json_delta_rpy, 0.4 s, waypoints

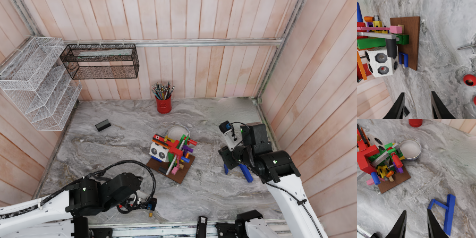R 234 -229 241, 59 32 -74, 49 -87 1, 26. L 155 92 150, 54 -35 -77, -69 35 -64, 35. Camera -115 -55 858, 63 -1 -77, -3 -100 -1

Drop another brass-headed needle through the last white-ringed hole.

{"right": {"rotation": {"roll": 0.0, "pitch": 0.1, "yaw": 0.0}, "grip": 0.25}, "left": {"position": {"x": -58.3, "y": -1.7, "z": -34.4}, "rotation": {"roll": 24.4, "pitch": 11.3, "yaw": -34.5}, "grip": 0.33}}
